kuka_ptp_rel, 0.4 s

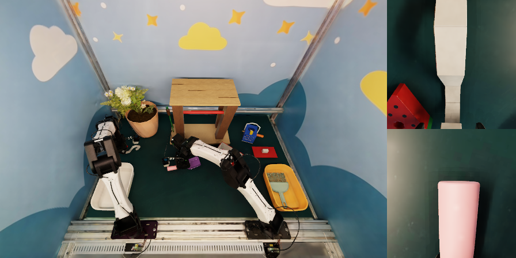R joints 50 144 121 -54 -17 -54, 318 125 16, -8 33 -94, 97 26 1, 21. L joints 23 132 107 -64 0 88, 418 471 37, 2 1 -100, -92 -39 -2, 39. Camera -105 57 884, 64 -2 -77, 0 -100 2

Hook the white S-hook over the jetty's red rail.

R: PTP_REL {A1 -0.73, A2 -5.93, A3 -2.90, A4 -2.21, A5 0.75, A6 2.55}
R: GRIP(5.5)
L: PTP_REL {A1 -0.02, A2 -0.27, A3 -0.46, A4 0.40, A5 0.12, A6 -0.16}
L: GRIP(14.4)
